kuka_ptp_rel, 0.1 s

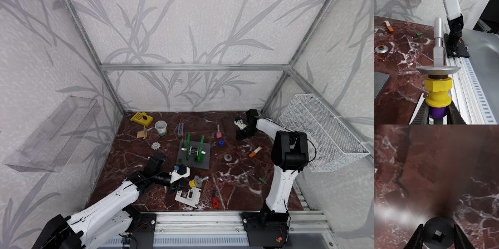R joints -2 124 92 -44 -7 -20, 468 -305 37, 25 10 -96, 31 -95 -2, 39. L joints -33 60 26 -8 56 23, 128 50 156, -12 -92 -38, -98 4 20, 22. Camera -51 61 800, 64 -1 -77, -1 -100 0

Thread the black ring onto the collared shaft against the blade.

R: PTP_REL {A1 -0.02, A2 0.05, A3 0.10, A4 -0.10, A5 0.00, A6 -0.02}
R: GRIP(27.5)
L: GRIP(10.9)
